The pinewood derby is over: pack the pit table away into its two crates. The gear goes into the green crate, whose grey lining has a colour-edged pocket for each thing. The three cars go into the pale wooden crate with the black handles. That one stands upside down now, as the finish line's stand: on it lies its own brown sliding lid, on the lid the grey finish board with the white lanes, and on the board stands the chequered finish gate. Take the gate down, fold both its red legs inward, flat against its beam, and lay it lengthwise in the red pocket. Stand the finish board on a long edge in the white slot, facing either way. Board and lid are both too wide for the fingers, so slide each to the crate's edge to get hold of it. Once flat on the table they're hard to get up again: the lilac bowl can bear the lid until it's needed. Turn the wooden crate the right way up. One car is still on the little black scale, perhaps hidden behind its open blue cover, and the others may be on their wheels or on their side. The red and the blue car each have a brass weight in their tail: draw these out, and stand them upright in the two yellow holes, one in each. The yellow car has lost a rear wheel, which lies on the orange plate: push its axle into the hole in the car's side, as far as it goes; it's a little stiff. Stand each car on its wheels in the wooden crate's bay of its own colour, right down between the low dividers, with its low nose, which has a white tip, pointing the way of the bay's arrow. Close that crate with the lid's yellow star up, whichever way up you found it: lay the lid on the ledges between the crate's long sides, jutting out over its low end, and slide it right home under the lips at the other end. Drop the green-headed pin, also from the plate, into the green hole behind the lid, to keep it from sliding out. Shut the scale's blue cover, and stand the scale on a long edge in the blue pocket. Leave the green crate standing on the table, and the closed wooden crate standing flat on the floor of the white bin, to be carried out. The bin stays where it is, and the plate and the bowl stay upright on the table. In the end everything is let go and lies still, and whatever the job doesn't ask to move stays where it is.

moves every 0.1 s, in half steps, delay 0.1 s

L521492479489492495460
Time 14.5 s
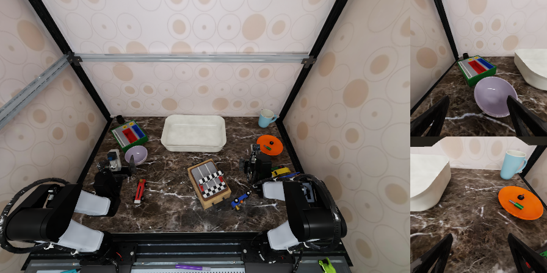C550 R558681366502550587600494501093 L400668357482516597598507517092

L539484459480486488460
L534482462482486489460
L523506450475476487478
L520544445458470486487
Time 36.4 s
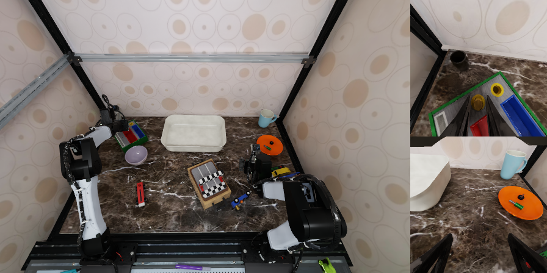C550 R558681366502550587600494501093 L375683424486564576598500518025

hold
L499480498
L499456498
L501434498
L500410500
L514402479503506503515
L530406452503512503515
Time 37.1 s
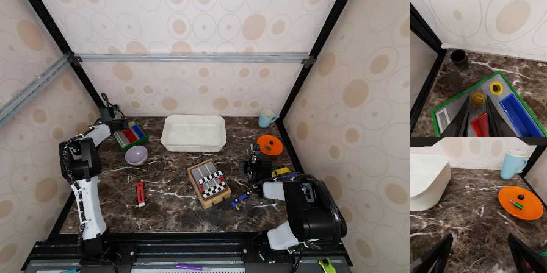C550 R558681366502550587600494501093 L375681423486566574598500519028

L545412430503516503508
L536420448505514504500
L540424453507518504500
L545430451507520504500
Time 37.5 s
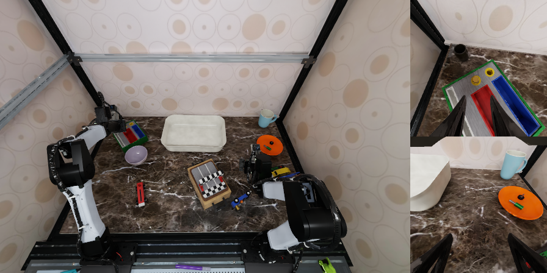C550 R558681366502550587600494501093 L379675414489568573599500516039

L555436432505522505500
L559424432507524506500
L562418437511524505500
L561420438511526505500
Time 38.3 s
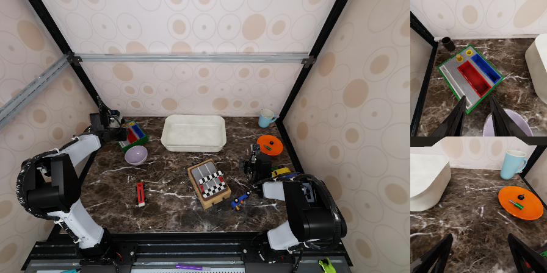C550 R558681366502550587600494501093 L395664391502568573600501497039

L581456436501528504500
L583464436499530504500
L583470434499530504500
L583474434497530503500
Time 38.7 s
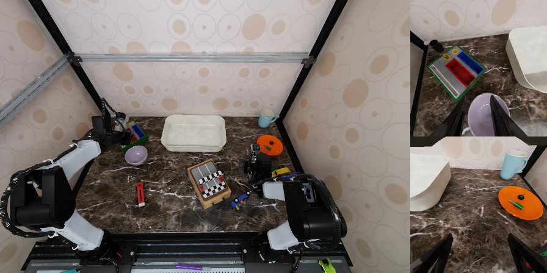C550 R558681366502550587600494501093 L407660382510568573599502485039

L584474432497528503500
L585474435497528503500
L583476434497528503500
L583480434497528503500
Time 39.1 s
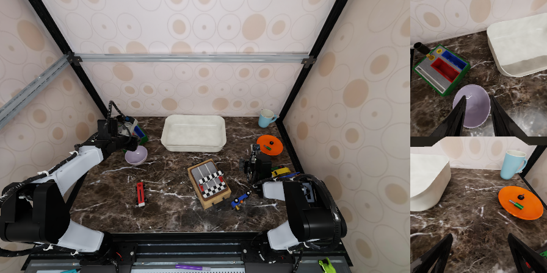C550 R558681366502550587600494501093 L418658375517569571596503474039

L583482434495528503500
L583484434495528503500
L579484435495526503500
L577486435495526503500
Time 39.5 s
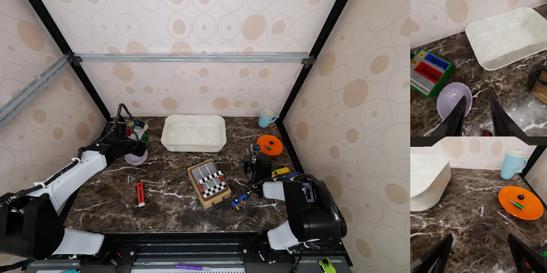C550 R558681366502550587600494501093 L431656367526570567592503461039

L577486435495526503500
L576486437495526503500
L574486436495524503500
L572488437496524505500
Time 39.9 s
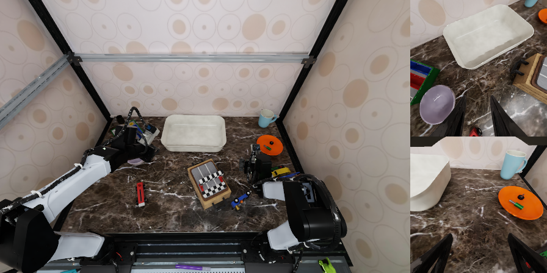C550 R558681366502550587600494501093 L445655359535571561586503448039

L570488437496522505500
L544488454497514503500
L542488456497512503500
L547484453497514503500
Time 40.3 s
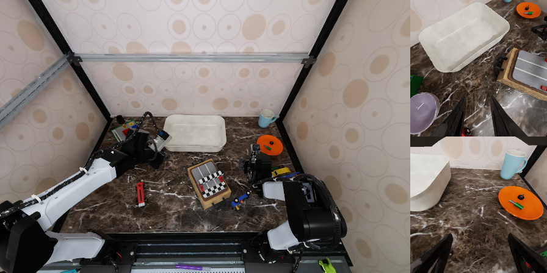C550 R558681366502550587600494501093 L457655351542572555578502437039

L563480445497518503500
L548476457499514502500
L546470463500512500500
L552466465502514501500
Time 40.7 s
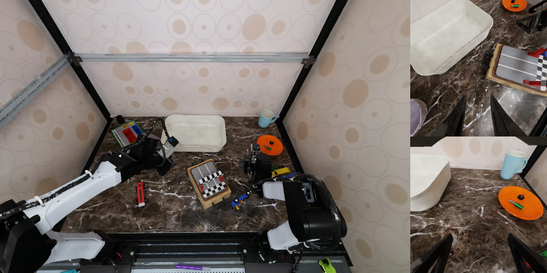C550 R558681366502550587600494501093 L466656344546575548571501430039

L568464459502518501500
L553470467502514501500
L548478470499512502500
L551484467497514503500
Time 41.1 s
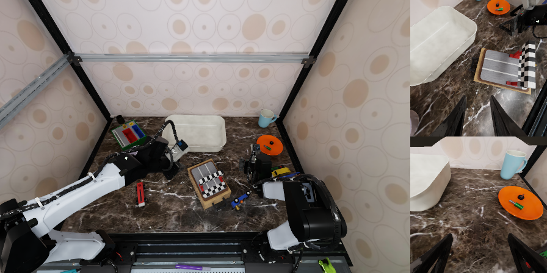C550 R558681366502550587600494501093 L476653338551574544564502423039

L568480459497518503500
L553480467499514502500
L551480469499514502500
L553480467498514501500
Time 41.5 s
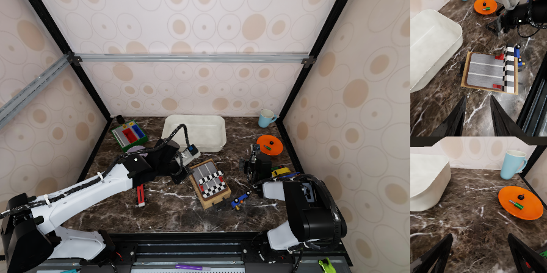C550 R558681366502550587600494501093 L485653332554575539557501418039

L562478464498516501500
L554480465499514502500
L540490478499510502500
L532496488499506502500
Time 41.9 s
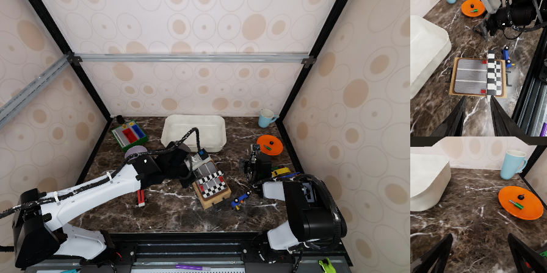C550 R558681366502550587600494501093 L495652327557576533550500413039

L531500494499506502500
L530496496
L527490499
L527484499503504497500
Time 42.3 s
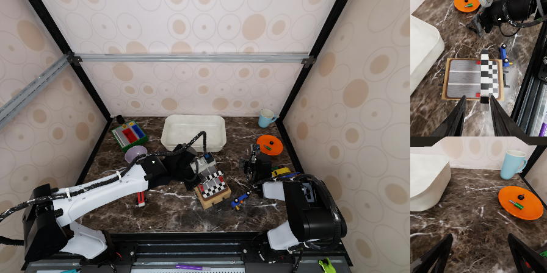C550 R558681366502550587600494501093 L498656326555578529547500412039

L527480501505504497500
L527480501505504495500
L527482501505504495500
L522482502505502495500
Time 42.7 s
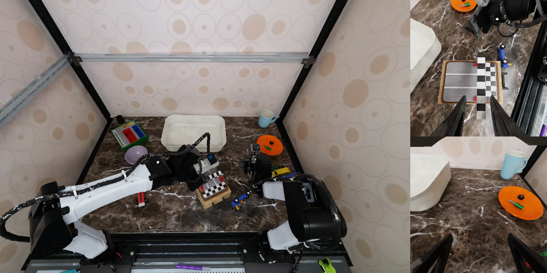C550 R558681366502550587600494501093 L501657325556578528546499411039

L518480503
L514476502
L512474503
L510474503
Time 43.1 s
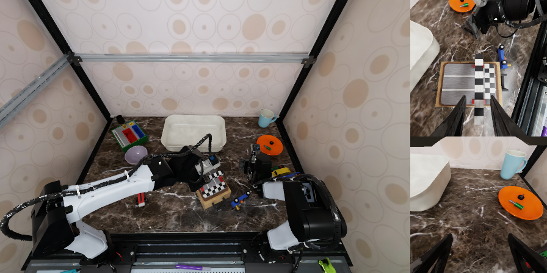C550 R558681366502550587600494501093 L502657325556578528546499411039

L508478502
L502488501
hold
hold
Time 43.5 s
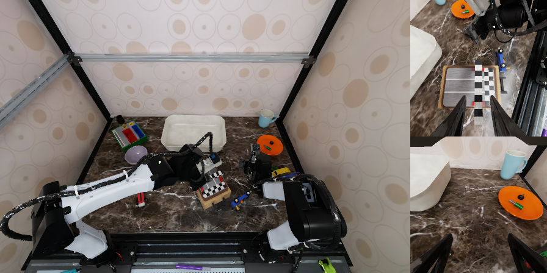C550 R558681366502550587600494501093 L504655326558576530545500411039

hold
L506508502
L511516505
L515520506
L516522509
L518520509
L518516509
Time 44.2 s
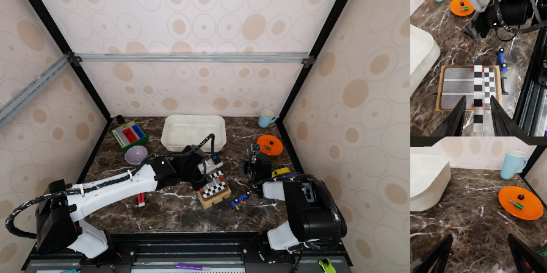C550 R558681366502550587600494501093 L505657326557577529545500411039

L518516509
L516512509
L514510508
L514510508
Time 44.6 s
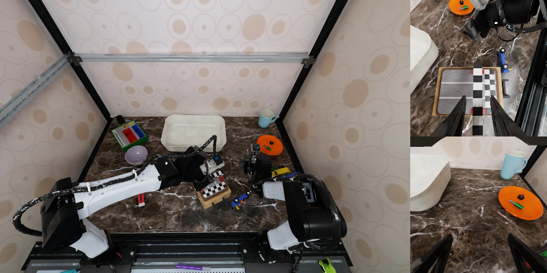C550 R558681366502550587600494501093 L507660327557577529545500411039

L510506507
L509504507
L507504504
L507504506
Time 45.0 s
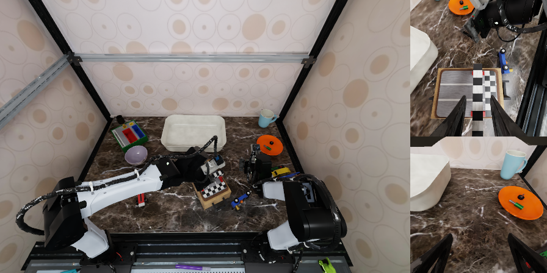C550 R558681366502550587600494501093 L507660327557577530545501411039

L507504504
L505504504
hold
hold
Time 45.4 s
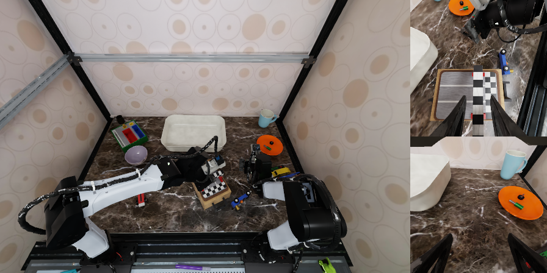C550 R558681366502550587600494501093 L508661328557576530545501411039

hold
hold
hold
hold
L500500500499500502468
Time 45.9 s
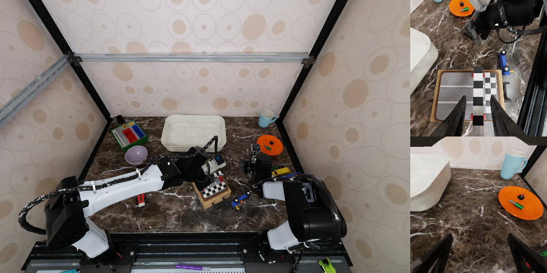C550 R558681366502550587600494501093 L508661328558576530545501411039

L498500499499500502468
L498502499499500502483
L495504496498500501494
L497504497498500501494
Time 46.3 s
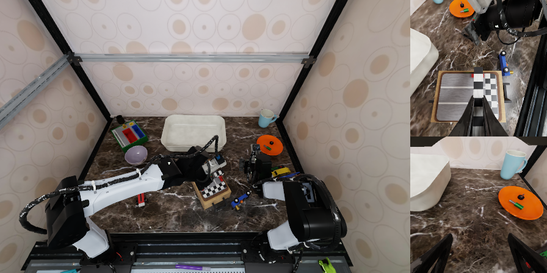C550 R558681366502550587600494501093 L509660328558576530546501411014

L497504497498500501494
L484488520498492501490
L471472544499486502490
L465462557500482500490
L456464573500476500490
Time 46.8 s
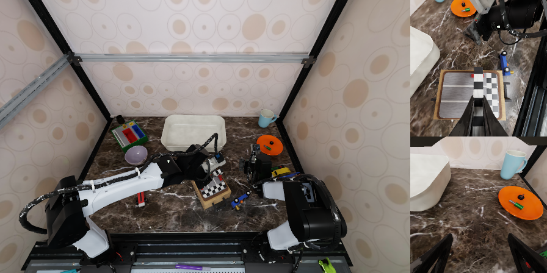C550 R558681366502550587600494501093 L507658330557576531548500412013

L451476577499474502490
L448484579497474503490
L461492556497480503490
L457492554498480501490
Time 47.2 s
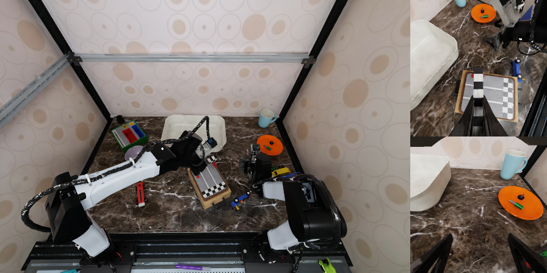C550 R558681366502550587600494501093 L500653344552576539560500420013

L452490557499476502490
L444486571500472500490
L456488560500478500490
R497494489493506504460 L449494554500476500490
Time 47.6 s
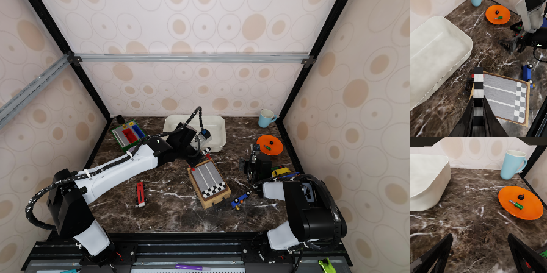C550 R558681366502550587600494501093 L495651351548576544567500426013

R494488477485512510460 L442498550499474502490
R490478468482518513468 L430498557499468502490
R490472468479522515488 L417498564500464500490
R494482461473526515494 L413498563500462500490
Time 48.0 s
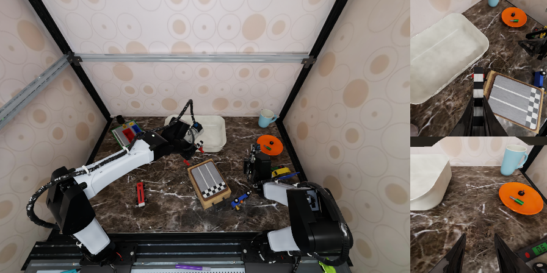C550 R556679364503554584600499498045 L487651359541577549576500435013

R500496456468528516500 L418498556500462500490
R502502451466528515500 L417500551500462500490
R502502449466528515500 L415502549502462501490
R502500449467528513500 L413504548502464501490
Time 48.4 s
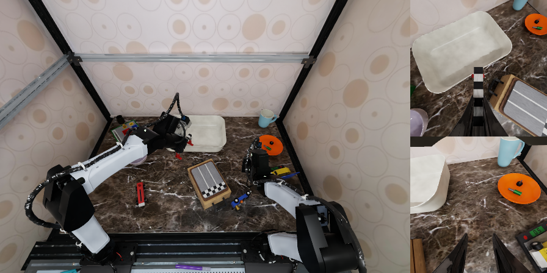C550 R554675359506564577599506487042 L474651368532577556587500450013

R502498449469528514500 L410508545502462501490
R501498446469528514500 L408510545502462501490
R501500446470528512500 L411512541500464500490
R499500446470528512500 L409516541500462500490
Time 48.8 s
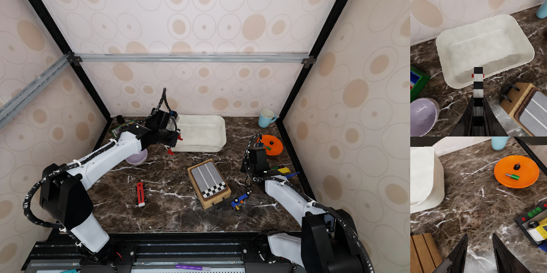C550 R553674354508574567596512476042 L462651375521577561594500467013

R499498446469528514500 L409518543499462502490
R501498446470526512500 L411518541501462502490
R501496446470526512500 L411514541502462501490
R496498443469526514500 L409508543504462501490
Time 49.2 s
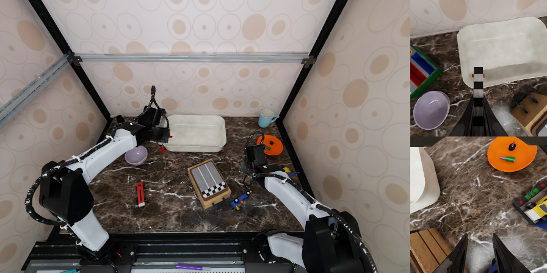C550 R552674349509582556592515463042 L449654380510578562599500484013

R493500444469524514500 L410502545506462500490
R492504441466524515500 L408498546506462500490
R492506440466524515500 L407496548508460500490
R492510440465524515500 L410496545508462500490
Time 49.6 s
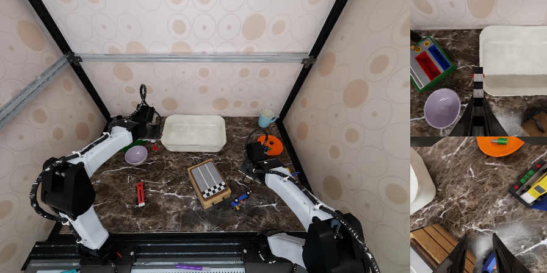C550 R551672343508588546585518451042 L436657386499578562600500502013

R492512440465524515500 L408498545506462502490
R491512437463524514500 L406500544506460502490
R492510440465522515500 L409500541504462501490
R493512438463522514500 L405504535501460502490
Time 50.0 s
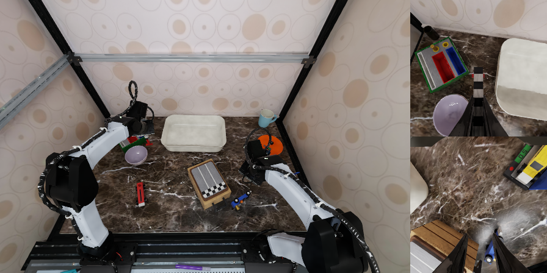C550 R549673338505594534578518440042 L423657393488577563598499520013

R491512437463522514500 L402506530501460502490
R493512438463522514500 L405508527499462504490
R493512438463524514500 L404510524499460504490
R493512436463524514500 L401512526499460504490
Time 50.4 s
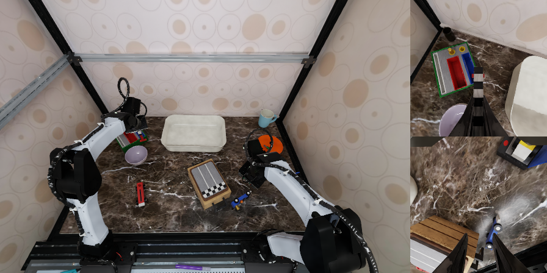C550 R547674332499598522570516430042 L410658399477576560593499537013

R493512438463524514500 L404512523497462503490
R491514435463524514500 L403518520497462503490
R492514440465522515500 L408520515497464503490
R494514442465520513500 L418522510497466503490
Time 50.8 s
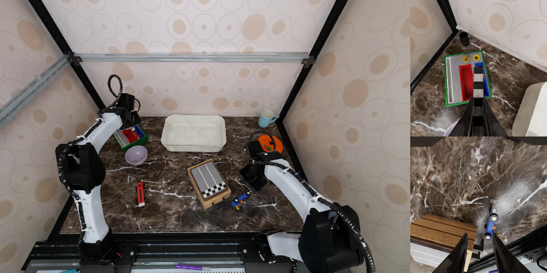C550 R546675327493599510561512422042 L398660405467576556585498553013

R496512447468516510500 L434518504495472503490
R496522447471512506500 L455524498495480503490
R495528451474510505500 L469526493496486505490
R497534451476508504500 L476530489496490505490
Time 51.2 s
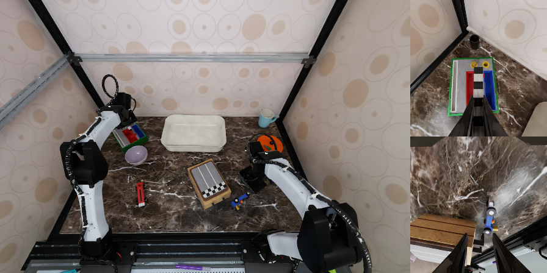C550 R544677324488599504554510417042 L390663408461576552578498562013

R498534456478508504500 L478534490496492505490
R498528462480506503500 L480536490495494505490
R498526464481506501500 L479534492497494503490
R499526466481506501500 L479532494497494503490
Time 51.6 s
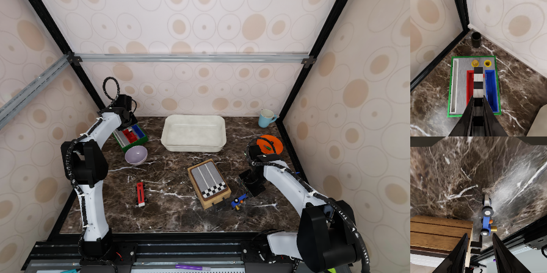C550 R543680321485599500552507415042 L390666407461577551578498563013

R500528463481504501500 L479534494497494503490
R500522465483504501500 L479530494496494505490
R502516465484502499500 L479528492496494505490
R503512468484502498500 L480524490496494505490
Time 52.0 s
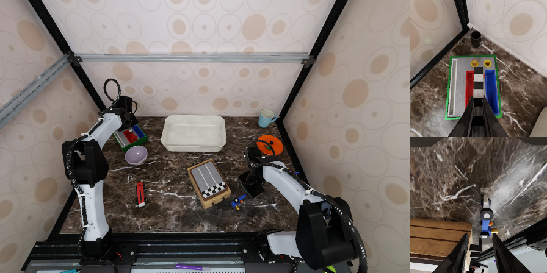C550 R543683321484599498550507414042 L390668408461576551578498563013

R505510468484502498500 L478522490496494505490
R505510468484502498500 L478520490497494503490
R505510468484500498500 L480518490497494503490
R505510468486500498500 L482514491497494503490
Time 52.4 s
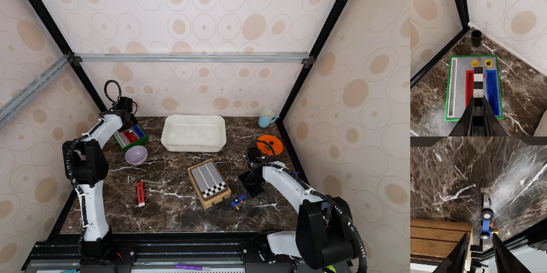C550 R543683321484599498549506413042 L389669408460576550577498564013

R505506476488500499500 L487506496
R502502484492500500500 L494504498
R500500492 L500504500
hold
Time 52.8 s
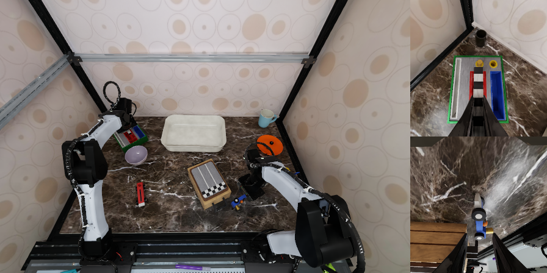C550 R543685317485599493549501413042 L387670407458576549576500565014

hold
hold
hold
hold
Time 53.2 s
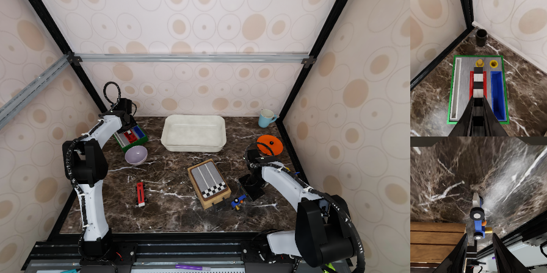C550 R543685317485598492549501413042 L387670407458576549576500565014

hold
L501498498
L498496499499502502490
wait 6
L500502500
L499508502
L499512502
L499516502
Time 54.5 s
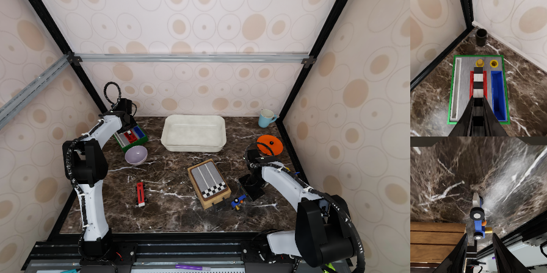C550 R543685317485598492549501413042 L387671407457576549576501565014

L499518502
L499520502
L499518504
L499520504
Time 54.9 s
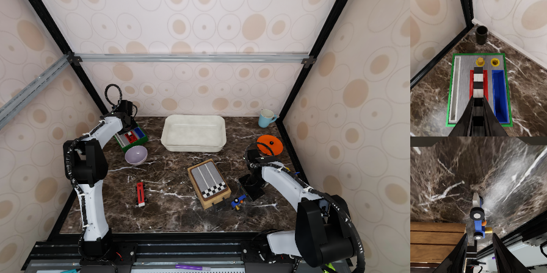C550 R543685317485598492549501413042 L387673406457576549576501565014

L499516504
L499512504
L499508504
L499506502
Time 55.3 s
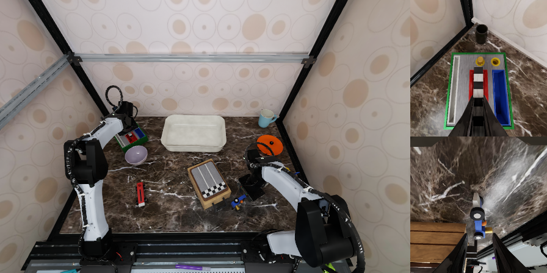C550 R543685317485598492549501413042 L387675407457576549576501565014

L499508502
L499508502
L499508502
L500506500
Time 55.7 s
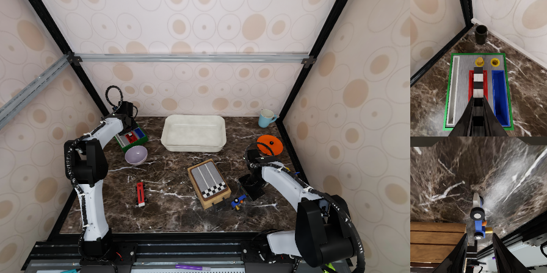C550 R543685317485598492549501413042 L387675407457576549576500565014

hold
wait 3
L494500507
L491500510
L487498515
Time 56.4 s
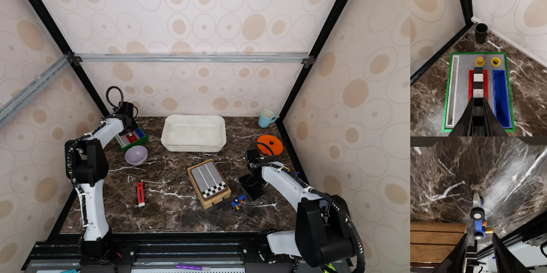C550 R543685317485598492549501413042 L387676407457576549576501565014

L491490518
L490482520
L491480518
L488480521
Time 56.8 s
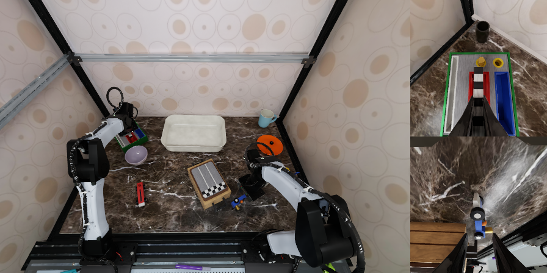C550 R543685317485598492549501413042 L385678408457577547576502565014

L488480521507500498490
L491480518507500498490
L494480515507500498490
L492480514507500498490
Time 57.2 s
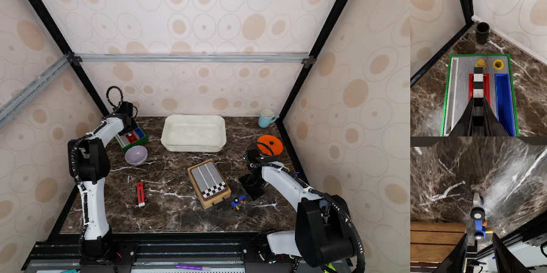C550 R543684317484598492549501413042 L385678409457577547576503565014

L494480515507500498490
L494480515507500498490
L494480513507500498490
L497482510507500498490
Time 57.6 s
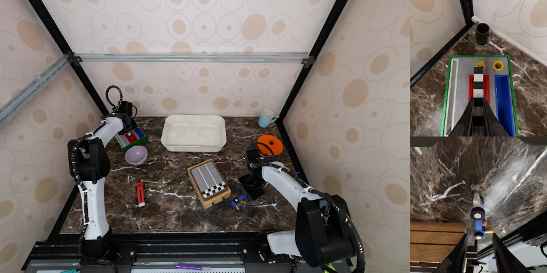C550 R543684317484598492549501413042 L384677410457577547576502565014

L500488506
L503494505
L503494503
L503494503
L503494503
L503494503
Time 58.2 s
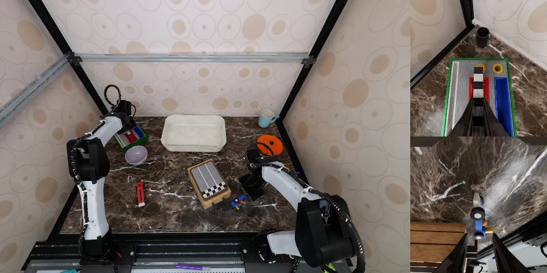C550 R543684317484598492549501413042 L383676410457576548576501565014

L504496501
L504498499
L502498499
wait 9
L521500479
L536500462
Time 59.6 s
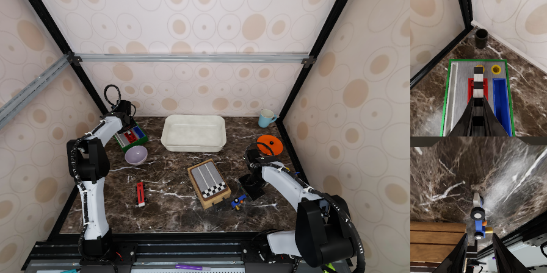C550 R543684317484598492549501413042 L384676411458576550576500565014

L536500460
L537492465
L529492471
L525498470
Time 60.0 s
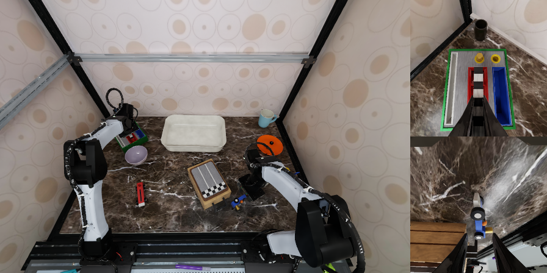C550 R543684317484598492549501413042 L388677405459576550576499564014

L525500470
L524504474496498505490
L522506475495498505490
L520512474495498503490
